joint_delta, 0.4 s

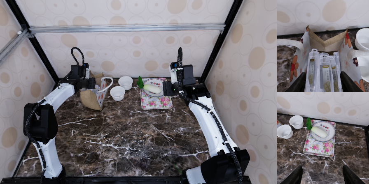R joints 10 81 86 -46 1 0, 393 -236 303, 74 12 -66, 17 -99 1, 71. L joints -8 116 95 -22 -1 -1, 558 236 167, 73 -8 -68, -10 -99 0, 60. Camera -137 -69 882, 65 0 -76, -1 -100 0

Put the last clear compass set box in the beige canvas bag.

R500500500500500500501 L498408604322501504501
